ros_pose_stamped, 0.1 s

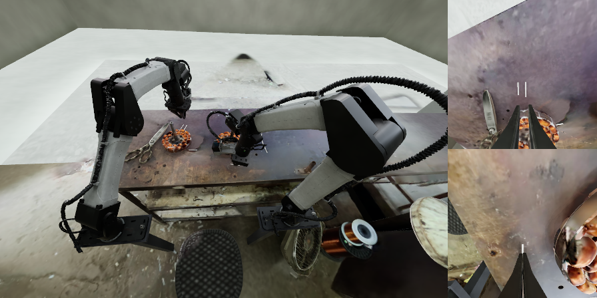R 219 -129 22, 1 16 -99, 98 -22 -2, 1. L 473 107 72, 12 -4 -99, -32 -95 0, 13. Camera -110 -32 549, 61 -8 -79, -8 -100 4
right_pose: {position: {x: 0.2191, y: -0.1292, z: 0.0220}, orientation: {x: -0.779, y: -0.622, z: -0.055, w: 0.060}}
right_gripper: {position: 0.0010}
left_pose: {position: {x: 0.4729, y: 0.1074, z: 0.0722}, orientation: {x: 0.985, y: -0.163, z: 0.062, w: 0.010}}
left_gripper: {position: 0.0133}

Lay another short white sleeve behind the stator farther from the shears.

right_pose: {position: {x: 0.2197, y: -0.1290, z: 0.0528}, orientation: {x: -0.782, y: -0.619, z: -0.058, w: 0.055}}
right_gripper: {position: 0.0000}
left_gripper: {position: 0.0138}
